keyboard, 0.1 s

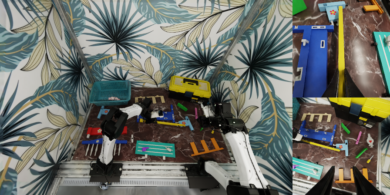R 365 654 358, -9 83 56, 99 -1 17, 46. L 95 839 436, 66 75 -10, -9 -6 -99, 13. Camera 893, 2 78 63, 100 -2 0

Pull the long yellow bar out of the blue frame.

L> d1 f2 s8 x13
